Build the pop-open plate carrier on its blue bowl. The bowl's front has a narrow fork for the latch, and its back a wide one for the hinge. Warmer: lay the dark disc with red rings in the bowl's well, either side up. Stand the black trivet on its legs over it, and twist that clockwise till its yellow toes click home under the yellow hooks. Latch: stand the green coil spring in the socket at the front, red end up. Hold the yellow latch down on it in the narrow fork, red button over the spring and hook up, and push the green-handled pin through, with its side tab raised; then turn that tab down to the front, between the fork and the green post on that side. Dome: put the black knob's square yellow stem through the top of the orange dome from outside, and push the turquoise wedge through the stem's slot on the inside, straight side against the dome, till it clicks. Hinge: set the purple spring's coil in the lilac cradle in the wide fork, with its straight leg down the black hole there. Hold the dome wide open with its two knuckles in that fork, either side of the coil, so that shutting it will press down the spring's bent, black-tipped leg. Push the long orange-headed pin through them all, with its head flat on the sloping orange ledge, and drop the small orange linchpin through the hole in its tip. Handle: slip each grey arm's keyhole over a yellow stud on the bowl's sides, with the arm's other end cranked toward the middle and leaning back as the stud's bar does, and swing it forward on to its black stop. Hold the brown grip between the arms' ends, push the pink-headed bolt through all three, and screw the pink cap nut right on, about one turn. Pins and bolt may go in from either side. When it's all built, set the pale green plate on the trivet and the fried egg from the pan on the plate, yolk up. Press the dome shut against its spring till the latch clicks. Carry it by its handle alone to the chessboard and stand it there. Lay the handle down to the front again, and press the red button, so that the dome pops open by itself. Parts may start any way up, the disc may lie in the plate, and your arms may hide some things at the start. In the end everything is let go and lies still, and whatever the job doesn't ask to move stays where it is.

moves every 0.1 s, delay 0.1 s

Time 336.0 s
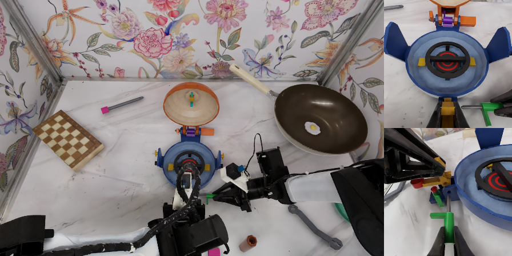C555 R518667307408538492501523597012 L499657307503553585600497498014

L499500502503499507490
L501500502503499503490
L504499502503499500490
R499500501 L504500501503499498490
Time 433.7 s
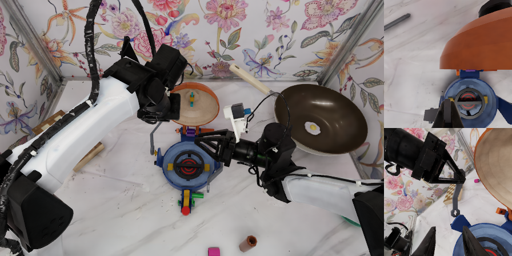C555 R506626332405504531528557577035 L482627352503590544600499497006

L499518502497499504495
L499516502497499504495
L499516502497499504495
L499514502498500504495
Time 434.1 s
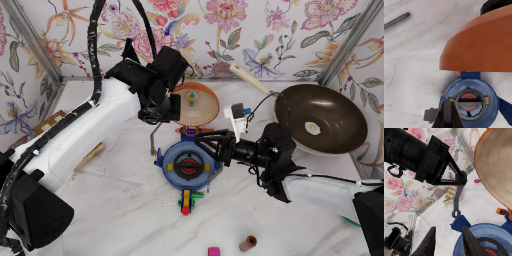C555 R506626332405504531528557577035 L482628352502590543600499497006

L499509501499500503495
L498503500
hold
hold
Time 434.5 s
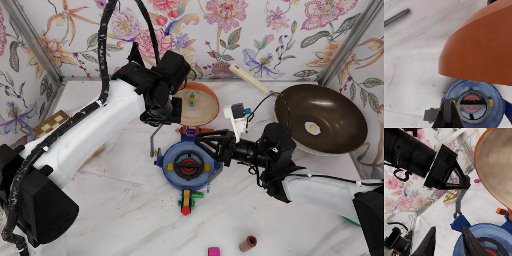C555 R506626332405504531528557577035 L482631353499591542600502498006

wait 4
L501499500
L502499500
L503500500
L504500499
L504500499
L504500500
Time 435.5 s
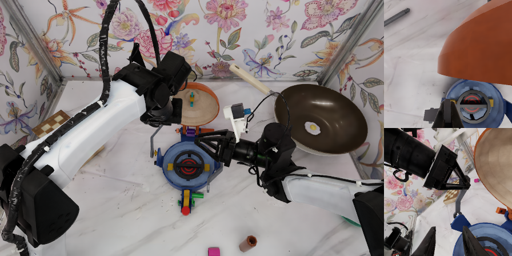C555 R506626332405504531528558577035 L482632352499591542600503497006

L504500500
L504500501
L505500501
L505500501
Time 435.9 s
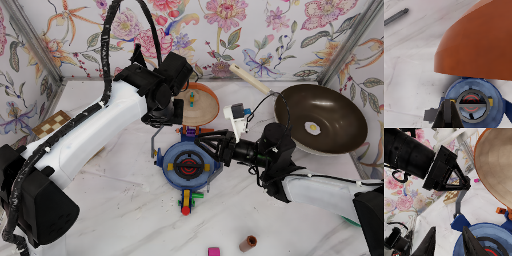C555 R506626332405504531528558577035 L483632352499591542600503496006

L505499501
L505497502
L506497501
L507497501
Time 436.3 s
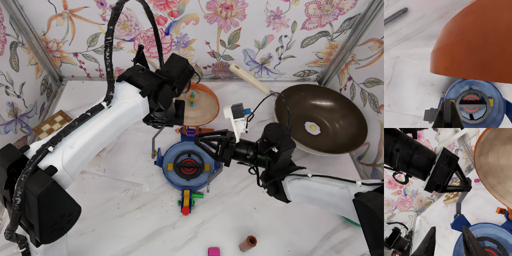C555 R506626332405504531528558577035 L484633352498591542600504496006

L506497500
L507497500
L507497500
L508498501
